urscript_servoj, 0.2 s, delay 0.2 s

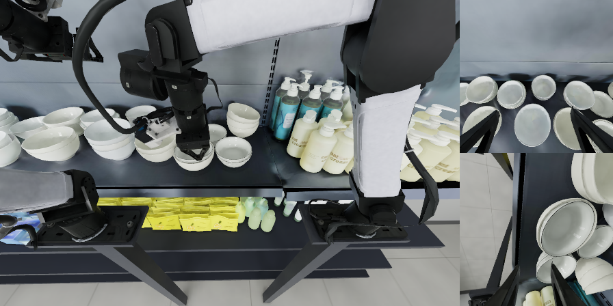R joints 75 116 104 -74 11 -25, 137 73 124, 20 2 -98, 97 16 20, 39. L joints 18 52 65 -49 15 10, 274 357 299, 82 1 -57, 2 -100 0, 92. Camera -174 2 389, 75 -3 -66, -2 -100 2
servoj([1.3015, 2.0319, 1.8164, -1.2921, 0.1990, -0.4310]) # right
rq_move(148) # right
servoj([0.3225, 0.9098, 1.1306, -0.8603, 0.2537, 0.1789]) # left
rq_move(0) # left

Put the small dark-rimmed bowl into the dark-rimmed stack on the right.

servoj([1.3067, 2.0330, 1.8219, -1.2728, 0.2107, -0.4452]) # right
rq_move(150) # right
